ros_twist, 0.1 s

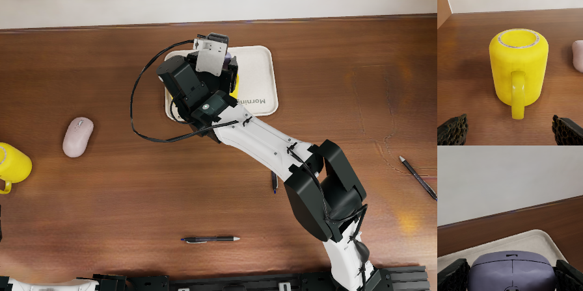R 497 20 206, 88 -30 -37, -31 -95 2, 60. L 196 566 94, 96 -1 -29, -3 -100 -6, 59. Camera 24 31 907, 35 -1 -94, -3 -100 -1

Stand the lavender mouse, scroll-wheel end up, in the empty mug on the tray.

right_twist: {linear: {x: 0.001, y: 0.006, z: -0.021}, angular: {x: 0.00, y: 0.00, z: 0.00}}
right_gripper: {position: 0.040}
left_twist: {linear: {x: 0.012, y: 0.007, z: -0.011}, angular: {x: 0.03, y: 0.03, z: 0.03}}
left_gripper: {position: 0.060}
